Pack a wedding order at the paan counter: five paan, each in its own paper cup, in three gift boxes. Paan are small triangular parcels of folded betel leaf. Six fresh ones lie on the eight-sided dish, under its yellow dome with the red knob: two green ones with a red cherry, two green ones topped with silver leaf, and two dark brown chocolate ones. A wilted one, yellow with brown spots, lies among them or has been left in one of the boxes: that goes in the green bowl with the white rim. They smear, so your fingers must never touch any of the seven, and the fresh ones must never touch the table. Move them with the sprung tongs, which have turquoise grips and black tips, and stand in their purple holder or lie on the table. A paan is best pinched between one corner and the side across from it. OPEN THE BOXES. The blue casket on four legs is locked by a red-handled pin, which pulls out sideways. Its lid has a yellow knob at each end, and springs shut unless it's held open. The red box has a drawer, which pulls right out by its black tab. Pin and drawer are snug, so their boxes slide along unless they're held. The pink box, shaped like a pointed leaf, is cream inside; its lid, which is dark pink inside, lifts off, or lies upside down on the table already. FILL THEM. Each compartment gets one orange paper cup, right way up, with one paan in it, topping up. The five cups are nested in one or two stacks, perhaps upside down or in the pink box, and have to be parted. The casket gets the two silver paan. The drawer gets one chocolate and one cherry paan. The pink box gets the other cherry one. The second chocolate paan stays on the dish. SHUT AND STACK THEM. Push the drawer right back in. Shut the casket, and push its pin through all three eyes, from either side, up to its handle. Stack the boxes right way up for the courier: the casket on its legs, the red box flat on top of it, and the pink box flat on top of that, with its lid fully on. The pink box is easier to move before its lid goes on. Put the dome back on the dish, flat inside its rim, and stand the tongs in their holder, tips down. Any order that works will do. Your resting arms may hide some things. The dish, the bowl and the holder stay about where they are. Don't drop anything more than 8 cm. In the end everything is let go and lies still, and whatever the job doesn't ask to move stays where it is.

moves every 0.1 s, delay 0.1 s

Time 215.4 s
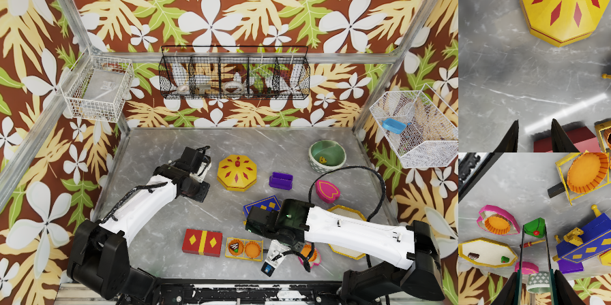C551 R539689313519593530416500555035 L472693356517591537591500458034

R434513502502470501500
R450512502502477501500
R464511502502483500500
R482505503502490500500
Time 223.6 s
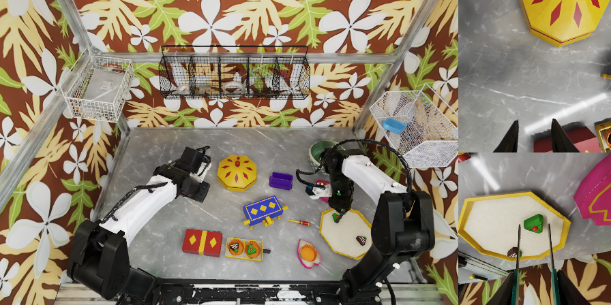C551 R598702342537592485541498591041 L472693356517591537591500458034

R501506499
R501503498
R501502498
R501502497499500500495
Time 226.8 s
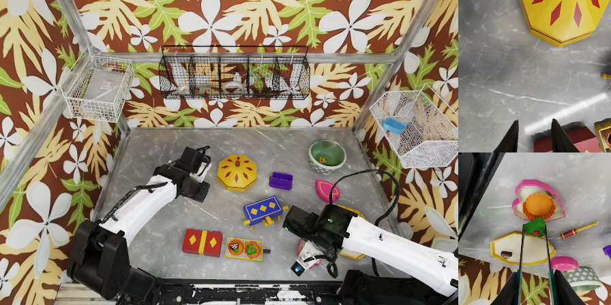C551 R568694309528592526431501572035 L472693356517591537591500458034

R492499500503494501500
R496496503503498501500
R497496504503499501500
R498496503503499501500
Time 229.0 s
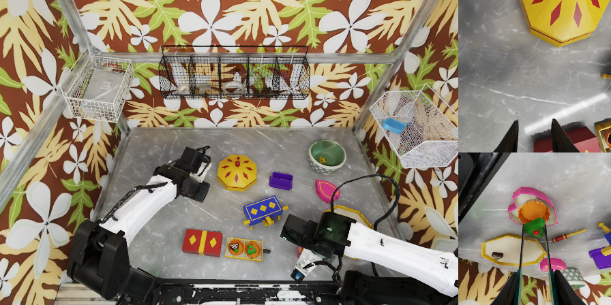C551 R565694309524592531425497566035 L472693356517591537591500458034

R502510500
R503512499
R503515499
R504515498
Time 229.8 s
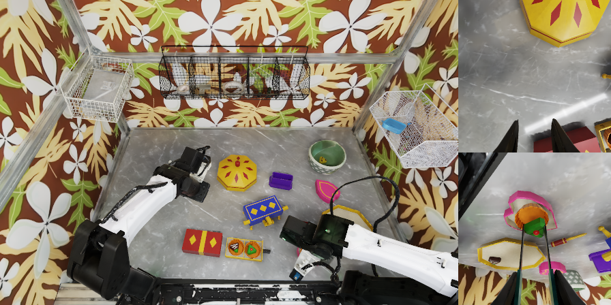C551 R565698309523592532425496566035 L472693356517591537591500458034

R504508498
R504508498
R504508498
R505508497498500497500
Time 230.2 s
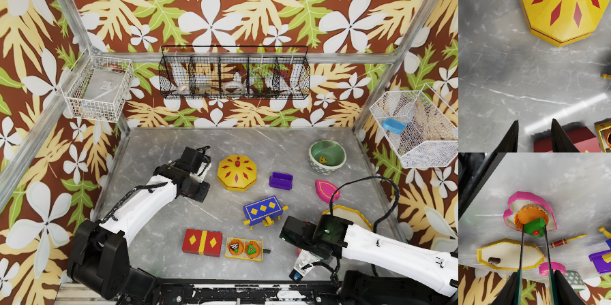C551 R565698310523592532425496566035 L472693356517591537591500458034

R504506498499500498514
R503503499
R501501500500500500496
R501501500500500500492
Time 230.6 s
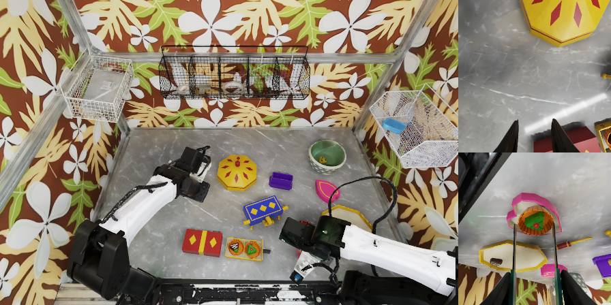C551 R566700309525592531425499566046 L472693356517591537591500458034

R500500500500500500492
hold
hold
hold
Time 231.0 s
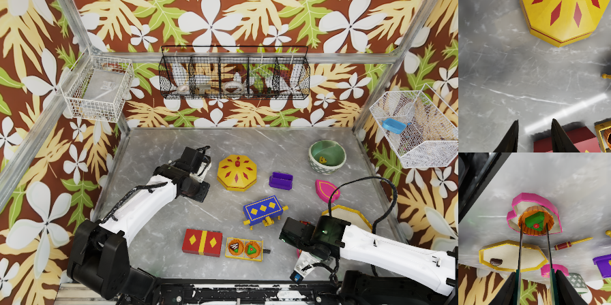C551 R566700309525592531425499566038 L472693356517591537591500458034

hold
R500493499
R500485499501500501500
R501482499
R501479499
R502479499500502500500
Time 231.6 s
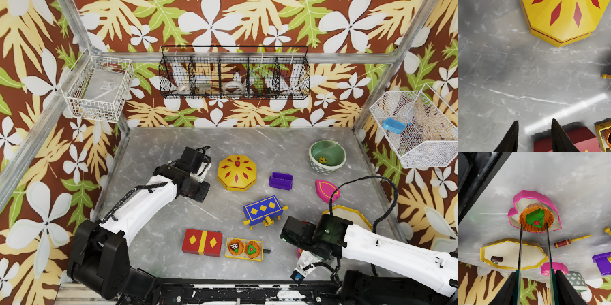C551 R566698309525592531425498566038 L472693356517591537591500458034

R503478498
R499474512501518503500
R495471525502533506500
R491473536504545509500
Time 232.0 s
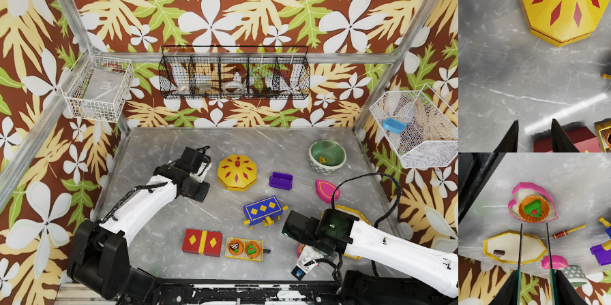C551 R566691311526592530430496571038 L472693356517591537591500458034

R488477538505549511500
R488482537505550512500
R488485537505552513500
R488489537505553513500
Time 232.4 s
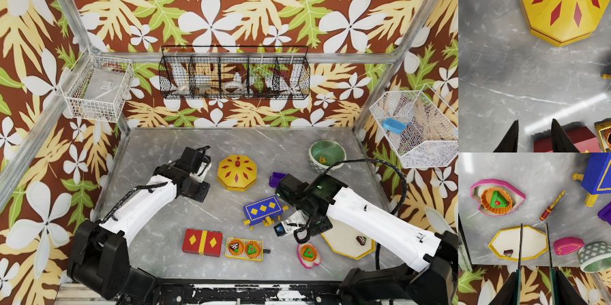C551 R563684326530593521473487595038 L472693356517591537591500458034

R487492536505554513500
R486493536505555514500
R486494537505555514500
R486496537505556514500
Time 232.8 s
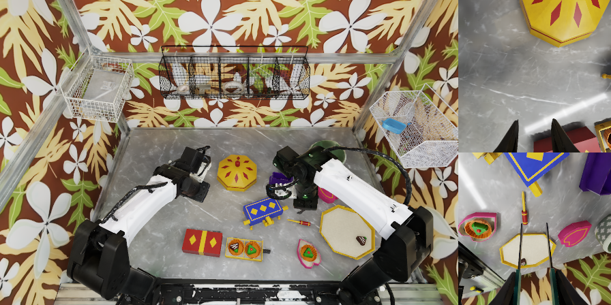C551 R560682340528595512526481595038 L472693356517591537591500458034

R485498537505556513500
R484501538505556513500
R484502539505556513500
R484504541506557514500
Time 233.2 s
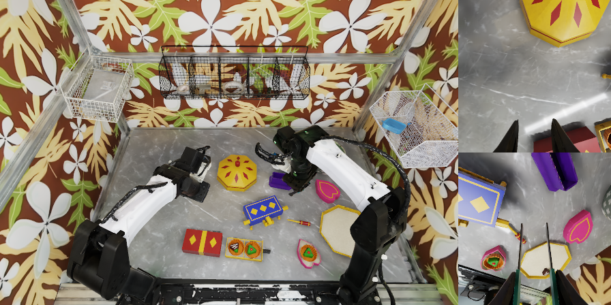C551 R557682354521598505573481566038 L472693356517591537591500458034

R483505543506557514500
R483513544506557515500
R482519545506557515500
R486520535504547512500
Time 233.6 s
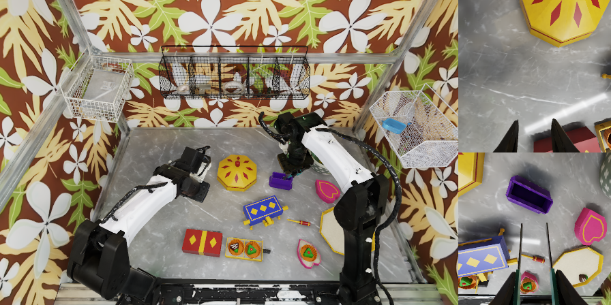C551 R554685368512599503598488518038 L472693356517591537591500458034

R488517529504536509500
R490508518504522506500
R491501512504513505500
R492498509503508504500
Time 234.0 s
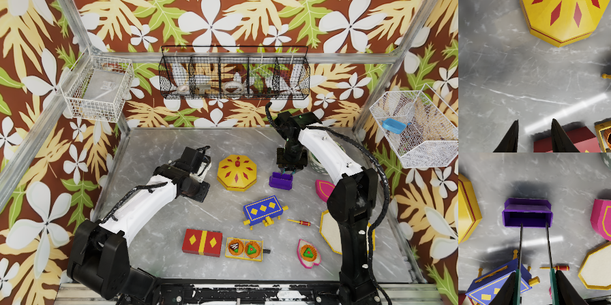C551 R552690374507600501599494485038 L472693356517591537591500458034

R493498508503505503500
R494498508503503503500
R494500507502503503500
R495500506502502502500
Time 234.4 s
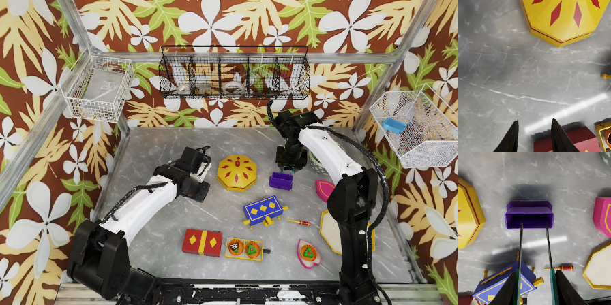C551 R551690375505600502598495481038 L472693356517591537591500458034

R497501505
R498501503
hold
hold
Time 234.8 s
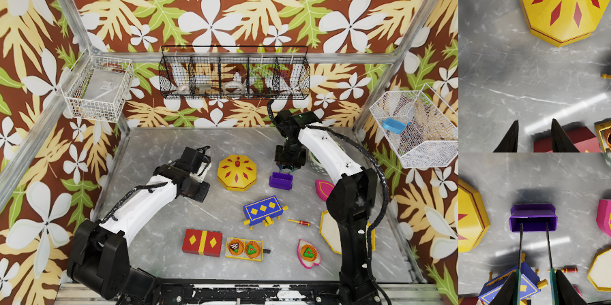C551 R550690377504600503598497479038 L472693356517591537591500458034

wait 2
R500505499498499501500
R499511498497500501500
R499515499495499501500
R501518499494499501500
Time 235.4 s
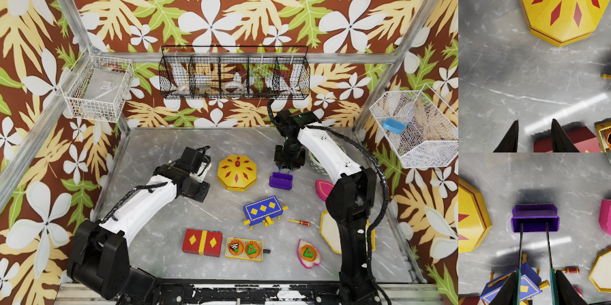C551 R550691377503600503598498479038 L472693356517591537591500458034

R503520499493499501500
R504517500493499501500
R504514501494499501500
R503513501494499501500
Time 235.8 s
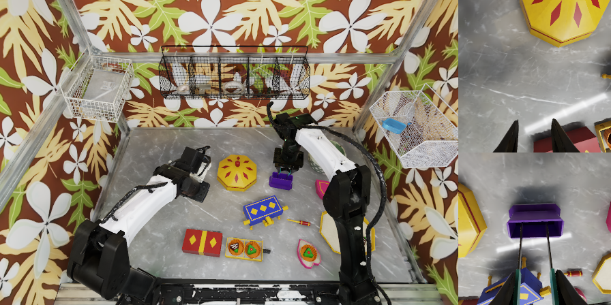C551 R550697378502600497598498478038 L472693356517591537591500458034

R503512500493498501500
R503512500493498501500
R504512501493498501500
R504513501494499500500
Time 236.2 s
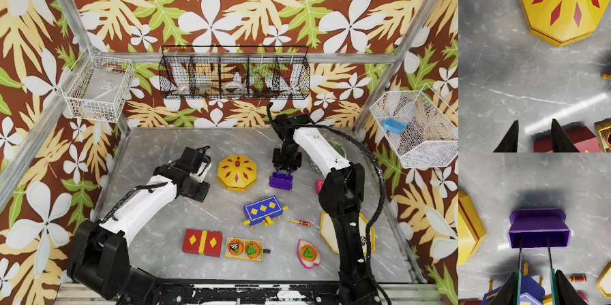C551 R549701380500600493598498478038 L472693356517591537591500458034

R504508499495499500500
R504504497496498500500
R504500495497498500500
R504499495
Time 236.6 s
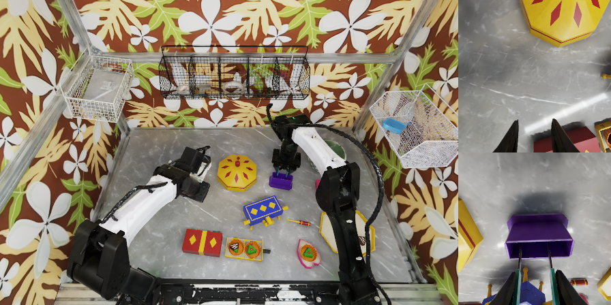C551 R550704381500600490598498478038 L472693356517591537591500458034

R504500495
R504500495
R503500495
R502500496
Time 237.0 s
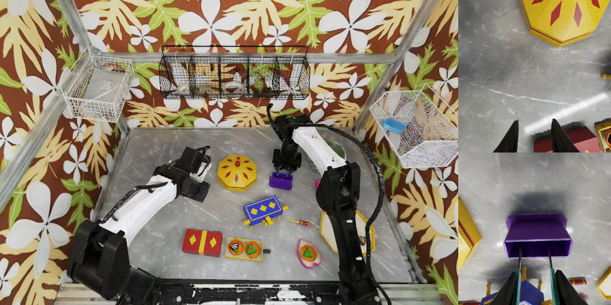C551 R550704381500599489598498479038 L472693356517591537591500458034

R501500497
R500500498
hold
hold
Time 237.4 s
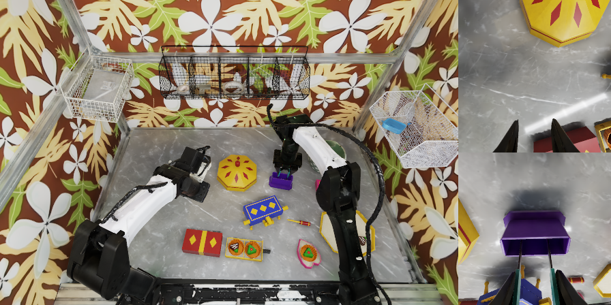C551 R551704380500599488598498480038 L472693356517591537591500458034

hold
R500500500500500500528
R500500500500500500528
R500500500500500500515
hold
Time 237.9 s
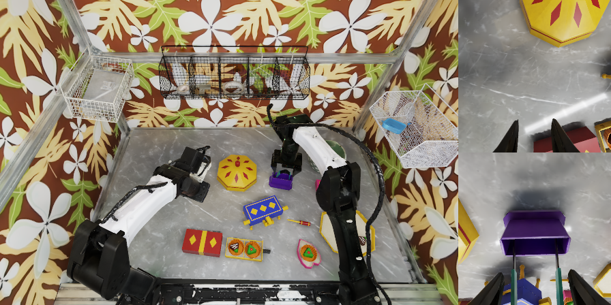C551 R551704380500599488598498480064 L472693356517591537591500458034

R496494498503500499500
R493489497505499498500
R494484498508499498500
R496476501512500499500
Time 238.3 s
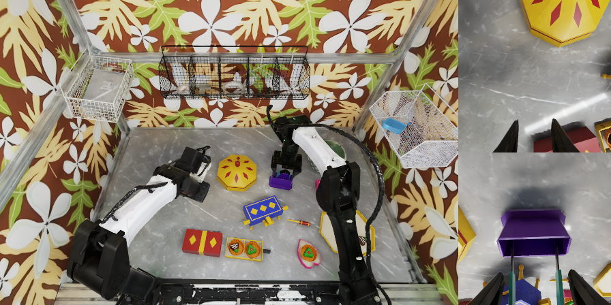C551 R551705379501599486598496480064 L472693356517591537591500458034

R497466502516501499500
R499461503519502498500
R499460503520502497500
R499462501520502497500
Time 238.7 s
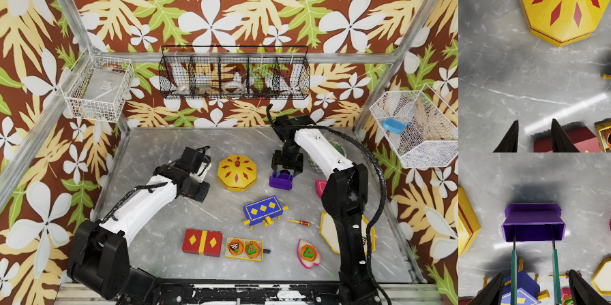C551 R550698377502600495598497481064 L472693356517591537591500458034

R498463499520501497500
R499464497519500497500
R484464507518491500500
R470464517516482504500
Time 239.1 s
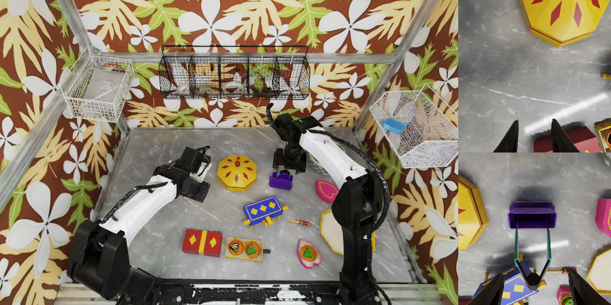C551 R550689374505599509598497482064 L472693356517591537591500458034

R451472529518471506495
R438481535520463508495
R429503534519457506492
R424517535520453506492
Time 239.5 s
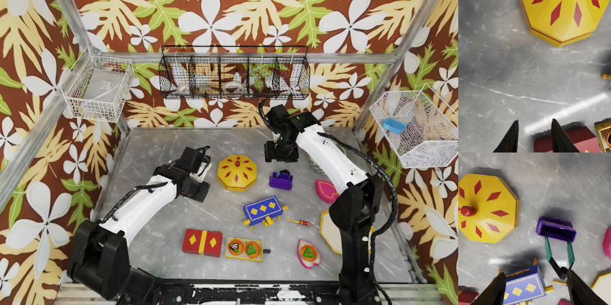C551 R537681380495597524600503509059 L472693356517591537591500458034

R426529536522455506492
R429537536524457506495
R446536528519467505500
R458531523515477505500
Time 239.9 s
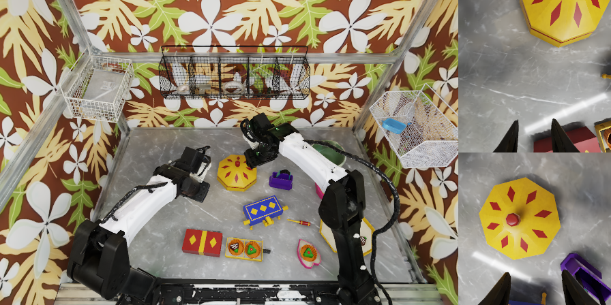C551 R519693386480593531587502550051 L472693356517591537591500458034

R472513518512486505500
R480500514510492505500
R484494511508496504500
R487495508506497504500
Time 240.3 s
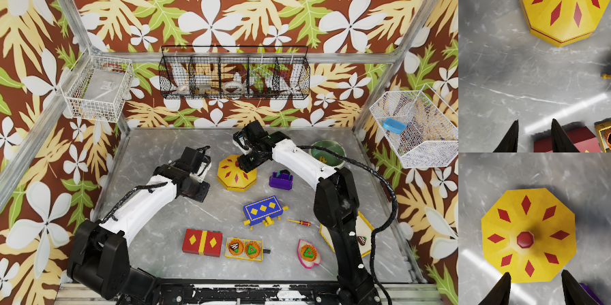C551 R513700390475591534579499561050 L472693356517591537591500458034

R488496505505498503500
R488496505505498503500
R490498504504499503500
R494499502502499502500
